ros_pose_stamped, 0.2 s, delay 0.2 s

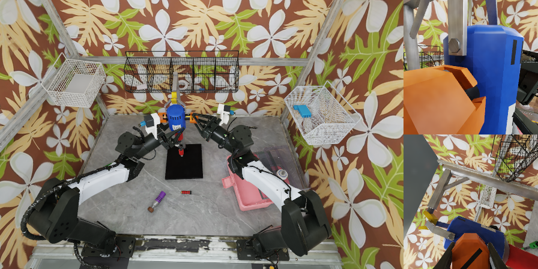R 355 -35 385, 53 81 25, 34 7 -94, 36. L 352 32 352, 51 -81 29, -85 -53 -1, 62. Camera -127 -66 871, 64 1 -77, 2 -100 0
right_pose: {position: {x: 0.3548, y: -0.0348, z: 0.3854}, orientation: {x: -0.603, y: 0.101, z: -0.315, w: 0.725}}
right_gripper: {position: 0.0356}
left_pose: {position: {x: 0.3523, y: 0.0317, z: 0.3522}, orientation: {x: 0.521, y: -0.291, z: 0.703, w: 0.387}}
left_gripper: {position: 0.0619}

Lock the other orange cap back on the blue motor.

right_pose: {position: {x: 0.3579, y: -0.0290, z: 0.3884}, orientation: {x: -0.603, y: 0.099, z: -0.314, w: 0.727}}
right_gripper: {position: 0.0238}
left_pose: {position: {x: 0.3513, y: 0.0312, z: 0.3522}, orientation: {x: 0.517, y: -0.297, z: 0.702, w: 0.389}}
left_gripper: {position: 0.0499}
